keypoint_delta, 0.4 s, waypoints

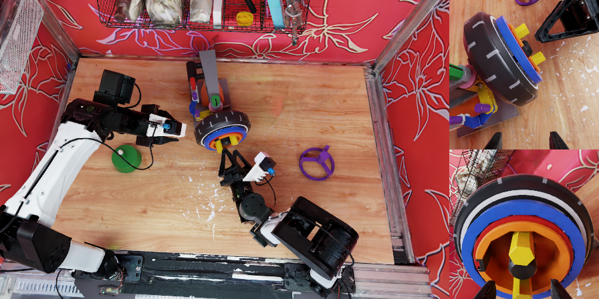R 13 755 295, -28 -4 96, 59 79 20, 46. L -134 669 325, 69 71 16, -15 35 -92, 37. Camera 890, -1 93 38, 100 1 0

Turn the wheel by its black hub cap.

R498501505499501500499500500 L500500500499502496501499504
